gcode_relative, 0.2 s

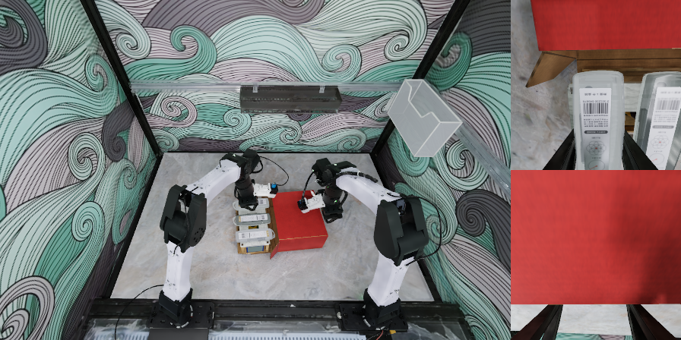R 334 -201 98, 1 -5 -100, 100 10 0, 69. L 366 88 108, 4 -18 -98, -99 -10 -2, 44. Camera -122 68 884, 65 1 -76, 1 -100 0

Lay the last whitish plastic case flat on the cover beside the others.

T1 G91 G1 X0.0 Y0.0 Z0.0 A0.0 B0.0 C0.0 S70.2
T2 G91 G1 X0.0 Y-0.3 Z-1.3 A0.2 B0.2 C0.0 S37.1
